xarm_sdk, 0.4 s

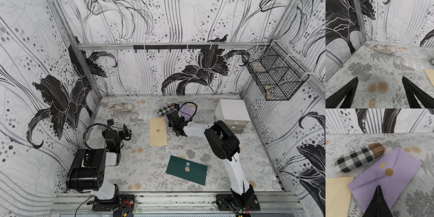R 486 -27 45, 80 -3 -60, -4 -100 -1, 0. L 380 346 104, 93 20 -30, 22 -98 3, 92. Camera -131 52 892, 64 1 -77, 0 -100 -2
right.set_servo_cartesian([485.6, -26.6, 45.0, -179.3, -53.4, -2.9])
right.set_gripper_position(0)
left.set_servo_cartesian([380.4, 345.8, 104.0, 174.4, -72.5, 18.0])
left.set_gripper_position(850)

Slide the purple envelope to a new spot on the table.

right.set_servo_cartesian([487.7, -16.6, 33.2, -181.1, -53.9, -2.6])
